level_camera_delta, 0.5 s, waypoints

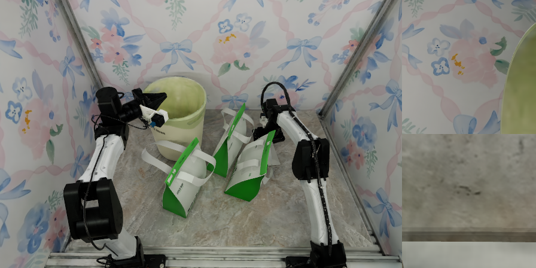R 311 872 672, -2 99 16, 100 0 9, 91. L -130 518 595, 79 0 61, 5 100 -8, 0. Camera 899, 0 77 64, 100 0 0

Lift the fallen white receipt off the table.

R504500499499500500501 L500500500
